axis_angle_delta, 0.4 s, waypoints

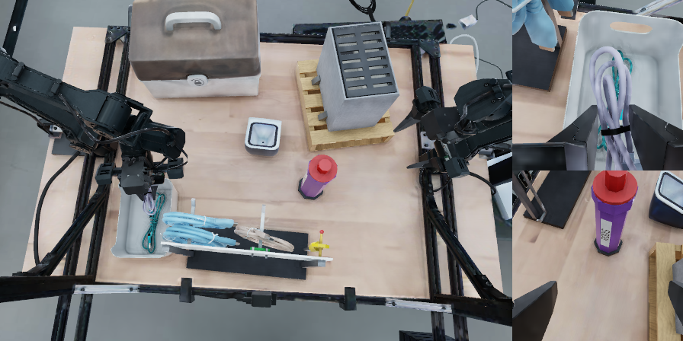R -52 -277 255, -18 63 -76, 96 28 0, 77. L -154 269 139, -59 -3 -81, -15 99 7, 22. Camera -307 12 942, 27 2 -96, 5 -100 0

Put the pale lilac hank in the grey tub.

right position: 0.0 0.0 0.0; rotation: 0.88 -0.16 0.44 0.1; gripper: 7.8
left position: -3.7 3.1 -5.6; rotation: -0.05 0.41 -0.91 12.5; gripper: 0.0
